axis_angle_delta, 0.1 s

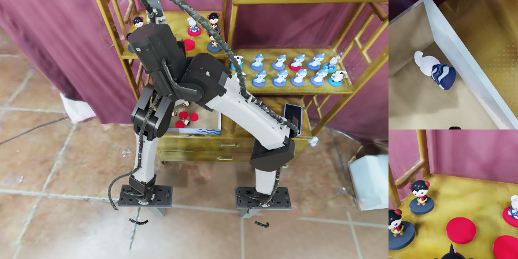R 267 118 516, 96 21 -18, 22 -98 2, 23. L 417 -38 61, 34 -36 -87, -63 -78 7, 0. Camera -196 17 839, 52 3 -85, 2 -100 -2

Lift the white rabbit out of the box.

right position: 1.7 0.2 0.0; rotation: 0.95 -0.24 0.18 0.2; gripper: 2.0
left position: 0.5 -1.0 -1.8; rotation: -0.24 0.00 -0.97 1.9
